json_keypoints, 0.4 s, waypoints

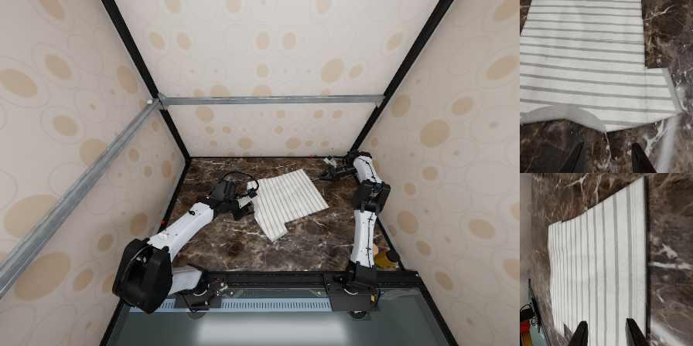R 502 -299 84, 12 78 -61, 21 -62 -76, 31. L 280 105 136, 25 -67 -70, -93 -37 3, 37. Camera -57 63 797, 64 0 -77, -1 -100 0
{"right": {"points": [487.5, -393.2, 157.4, 496.5, -283.2, 103.8, 507.2, -315.0, 65.0]}, "left": {"points": [250.4, 185.5, 219.5, 253.4, 94.3, 136.5, 306.6, 115.6, 134.7]}}

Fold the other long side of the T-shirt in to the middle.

{"right": {"points": [487.1, -392.8, 160.6, 496.4, -282.1, 108.4, 506.6, -313.7, 68.9]}, "left": {"points": [243.9, 59.2, 165.7, 244.4, -29.3, 79.6, 299.2, -9.6, 79.3]}}
